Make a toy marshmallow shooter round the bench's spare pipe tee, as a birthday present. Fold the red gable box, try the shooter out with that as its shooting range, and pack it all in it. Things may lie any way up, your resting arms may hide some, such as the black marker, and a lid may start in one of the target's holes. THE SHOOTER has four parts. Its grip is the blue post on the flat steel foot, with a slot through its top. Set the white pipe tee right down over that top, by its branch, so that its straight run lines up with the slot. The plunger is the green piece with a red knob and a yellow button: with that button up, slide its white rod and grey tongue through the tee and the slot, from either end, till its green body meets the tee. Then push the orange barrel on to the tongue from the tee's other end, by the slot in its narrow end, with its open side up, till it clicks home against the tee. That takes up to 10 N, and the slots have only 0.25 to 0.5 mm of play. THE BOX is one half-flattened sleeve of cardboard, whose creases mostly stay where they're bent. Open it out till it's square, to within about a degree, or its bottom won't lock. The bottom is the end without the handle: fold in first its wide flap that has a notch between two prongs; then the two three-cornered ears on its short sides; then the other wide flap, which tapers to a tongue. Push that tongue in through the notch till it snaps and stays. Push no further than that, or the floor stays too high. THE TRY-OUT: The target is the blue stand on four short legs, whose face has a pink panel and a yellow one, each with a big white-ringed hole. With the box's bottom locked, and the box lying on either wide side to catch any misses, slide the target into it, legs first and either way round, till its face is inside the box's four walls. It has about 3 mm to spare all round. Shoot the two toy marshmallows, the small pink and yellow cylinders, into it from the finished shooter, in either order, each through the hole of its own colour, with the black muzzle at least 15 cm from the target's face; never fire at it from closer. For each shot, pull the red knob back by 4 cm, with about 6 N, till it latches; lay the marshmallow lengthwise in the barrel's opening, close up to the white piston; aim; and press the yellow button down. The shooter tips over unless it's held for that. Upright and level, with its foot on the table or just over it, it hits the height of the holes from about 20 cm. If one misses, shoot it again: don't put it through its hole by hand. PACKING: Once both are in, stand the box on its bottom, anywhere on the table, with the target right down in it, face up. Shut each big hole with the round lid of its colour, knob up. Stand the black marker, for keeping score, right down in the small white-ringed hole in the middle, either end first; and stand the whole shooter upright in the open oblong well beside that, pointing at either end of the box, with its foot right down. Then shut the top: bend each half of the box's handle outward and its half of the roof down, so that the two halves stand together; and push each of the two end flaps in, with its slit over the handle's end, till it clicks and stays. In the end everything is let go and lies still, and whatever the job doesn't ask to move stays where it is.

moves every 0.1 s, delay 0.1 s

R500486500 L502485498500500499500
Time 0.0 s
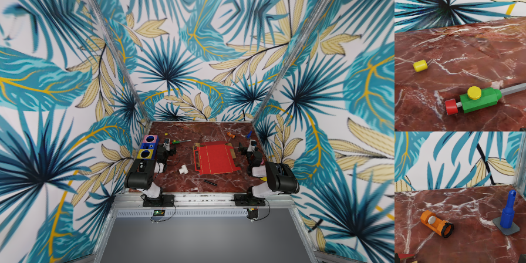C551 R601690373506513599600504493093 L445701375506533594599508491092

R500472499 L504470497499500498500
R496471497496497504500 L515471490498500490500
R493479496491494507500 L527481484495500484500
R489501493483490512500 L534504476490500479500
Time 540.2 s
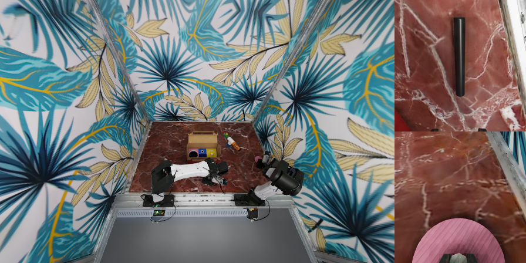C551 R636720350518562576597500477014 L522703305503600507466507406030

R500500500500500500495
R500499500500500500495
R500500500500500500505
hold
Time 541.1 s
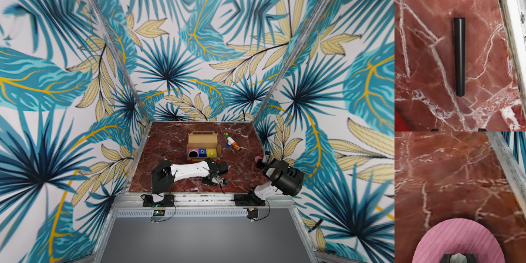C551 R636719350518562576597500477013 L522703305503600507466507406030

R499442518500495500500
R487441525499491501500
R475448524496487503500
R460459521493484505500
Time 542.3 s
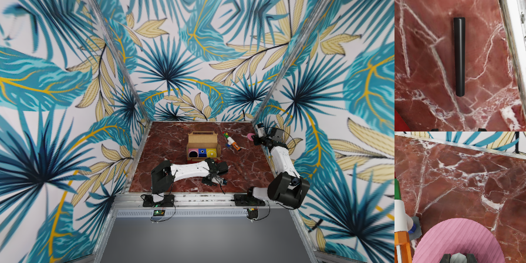C551 R607670376482562576597498524014 L522703305503600507466507406030

R468489500497487502500
R467487500498487502500
R464485500498486502500
R457480502499483502500
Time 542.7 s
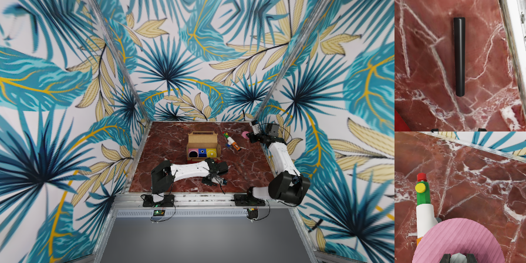C551 R596667378473565571593500536014 L522703305503600507466507406030

R466484501500486502500
R466486498500486502500
R463487497499485501500
R455483498499482501500
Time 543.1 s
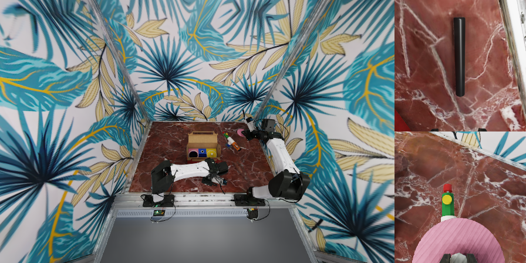C551 R585662379463565566588500548014 L522703305503600507466507406030

R465485497500485502500
R466486494500486502500
R464488492499485502500
R455484492499483502500
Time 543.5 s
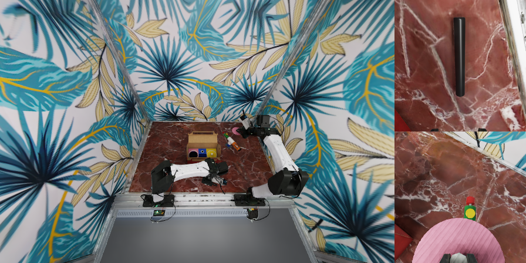C551 R574657379455566561580500560014 L522703305503600507466507406030

R464487493500486502500
R466488490500486502500
R464489488499485501500
R456486488499482502500
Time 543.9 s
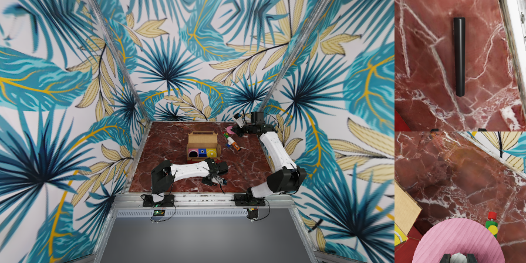C551 R563654378447566554572500570014 L522703305503600507466507406030

R465488489499485502500
R467490486499486502500
R466491483499485502500
R457489481499483502500
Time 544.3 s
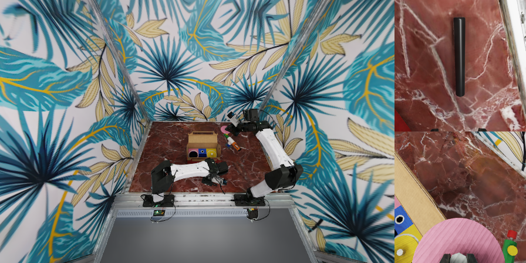C551 R552650376441566546562500579014 L522703305503600507466507406030

R466491485499486502500
R467492483499486502500
R467493481498485502500
R459492478498482502500
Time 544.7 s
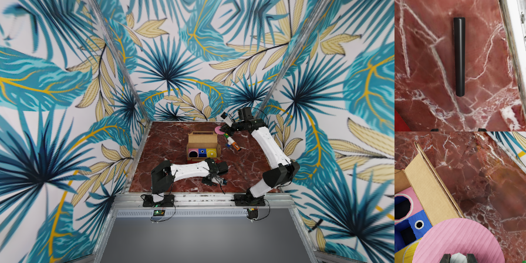C551 R540648372435566538551501586014 L522703305503600507466507406030

R468493481499485502500
R469495479499485502500
R468497477498485502500
R460495475498483502500
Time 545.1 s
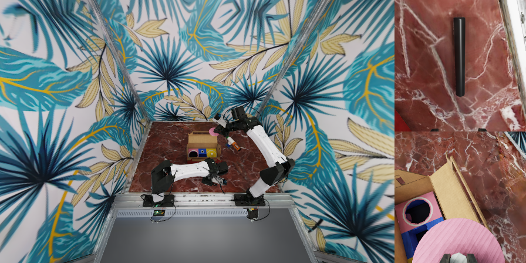C551 R530646367431566528538501592014 L522703305503600507466507406030

R468496479498486502500
R470500478498486502500
R470503477498485502500
R462504474498483502500
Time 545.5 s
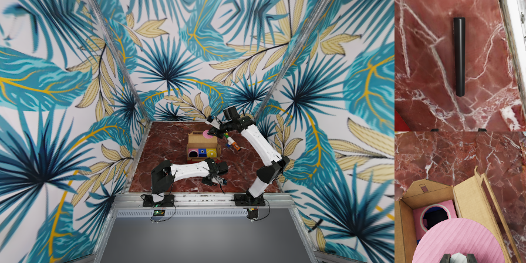C551 R519646362428567518526502597014 L522703305503600507466507406030

R469502479498486502500
R471508481498487502500
R473513482498487502500
R469516481498487503500
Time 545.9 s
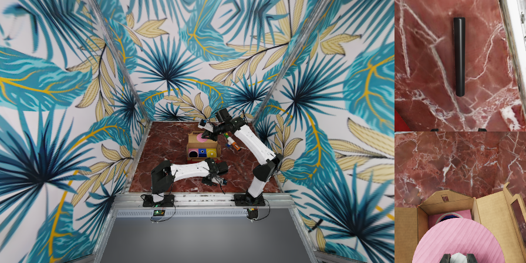C551 R509649356427568508514503599014 L522703305503600507466507406030

R473515484498488503500
R480518490498491503500
R486520496498493502500
R489521497498494502500
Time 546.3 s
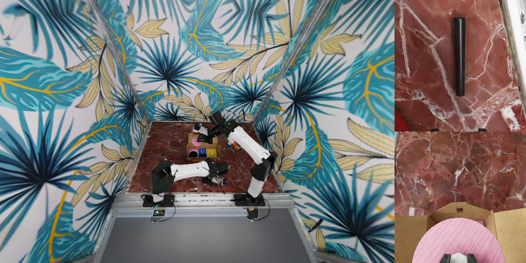C551 R502653352426567501505504600014 L522703305503600507466507406030

R489519497498495502500
R490516495498495502500
R490512495499495503500
R491512496498495503500
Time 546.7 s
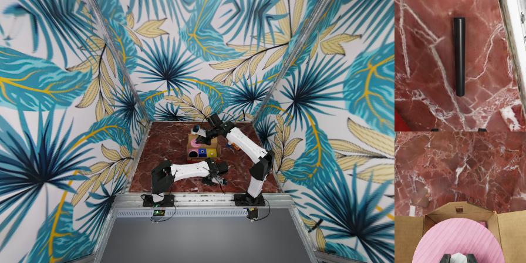C551 R500658353427568500503504600014 L522703305503600507466507406030

R492513496498495502500
R493513495498495502500
R493512494498496502500
R494510494498496502500
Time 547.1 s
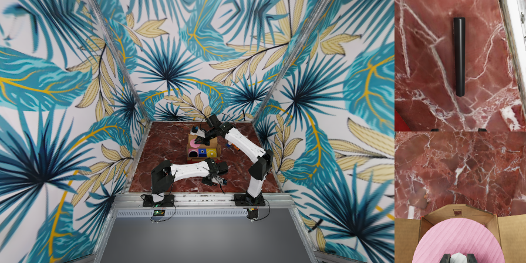C551 R499661353426568499502504600014 L522703305503600507466507406030

R495506494498496502500
R496504495498496502500
R497505495497497502500
R497504495498497502500
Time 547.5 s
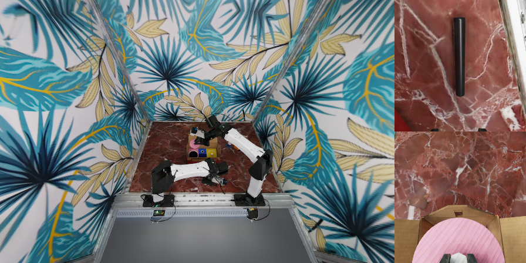C551 R498662353426568499502504600014 L522703305503600507466507406030

R497504494498497502500
R497504494497497502500
R498504494497497501500
R498504494497497501500
R498504494497497502500
R498504494497497502500
R498504494497497501500
R498504494497497501500
R498513494497497501500
R498522494497497502500
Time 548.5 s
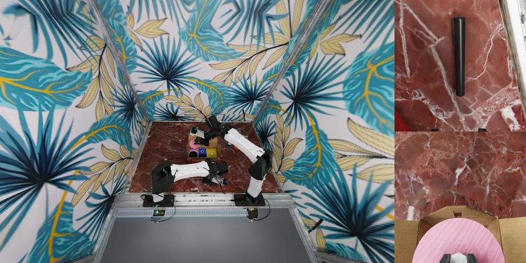C551 R498662353426567499502503600014 L522703305503600507466507406030

R498531494497497502500
R498530494498497502500
R496522496500497504500
R494518497501497505500
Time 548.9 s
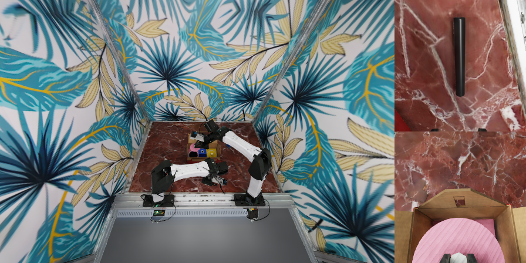C551 R498673352428570496502507600014 L522703305503600507466507406030

R494519497501497505500
R493520497501497505500
R493522496501497505500
R492523496500497504500
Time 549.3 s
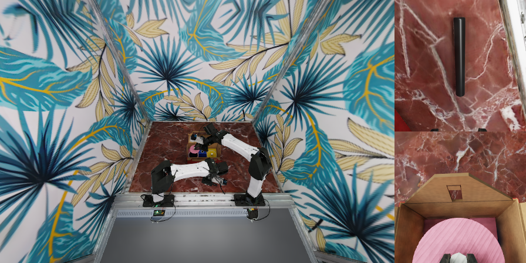C551 R498681352428569497502506600014 L522703305503600507466507406030

R493517496500497504500
R493516497499497503500
R495517496499498503500
R496519495498498502500
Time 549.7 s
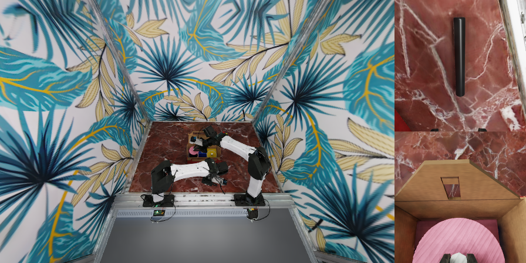C551 R496685353426568498501504600014 L522703305503600507466507406030

R497516493498498502500
R496513495498498502500
R497512495498498502500
R497513495497498502500
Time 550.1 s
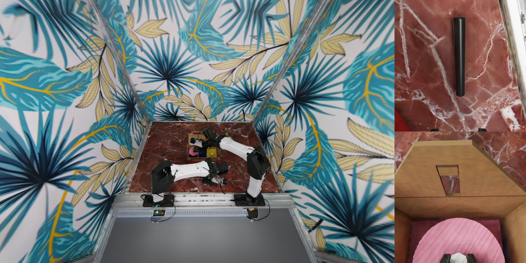C551 R496689353426567498501503600014 L522703305503600507466507406030

R498516493497498501500
R498516493496498501500
R498514493497498501500
R498511493497498501500
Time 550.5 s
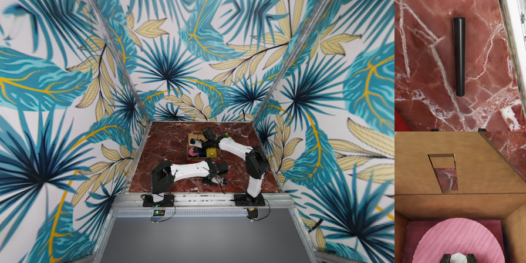C551 R495691353426567498501503600014 L522703305503600507466507406030

R499508493497498501500
R499507493497498501500
R500507493496498501500
R500507493496498501500
